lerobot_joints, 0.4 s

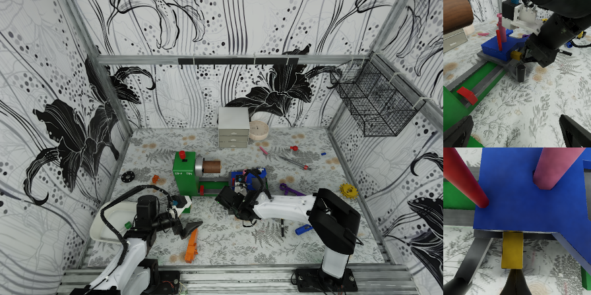R joints 58 106 65 -31 30 53, 275 -21 52, 57 -4 -82, 0 -100 4, 0. L joints -3 52 11 3 55 30, 210 162 108, 43 -83 -37, -89 -46 0, 95. Camera -125 60 884, 64 -1 -77, -1 -100 0
{"right_j1.pos": 58.2, "right_j2.pos": 106.3, "right_j3.pos": 65.2, "right_j4.pos": -31.3, "right_j5.pos": 29.8, "right_j6.pos": 52.5, "right_grip.pos": 0, "left_j1.pos": -3.3, "left_j2.pos": 51.7, "left_j3.pos": 10.9, "left_j4.pos": 3.4, "left_j5.pos": 54.8, "left_j6.pos": 30.5, "left_grip.pos": 100}

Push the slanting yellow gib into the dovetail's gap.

{"right_j1.pos": 61.8, "right_j2.pos": 102.6, "right_j3.pos": 65.1, "right_j4.pos": -35.1, "right_j5.pos": 31.7, "right_j6.pos": 57.9, "right_grip.pos": 0, "left_j1.pos": -3.3, "left_j2.pos": 51.7, "left_j3.pos": 10.9, "left_j4.pos": 3.4, "left_j5.pos": 54.8, "left_j6.pos": 30.5, "left_grip.pos": 100}
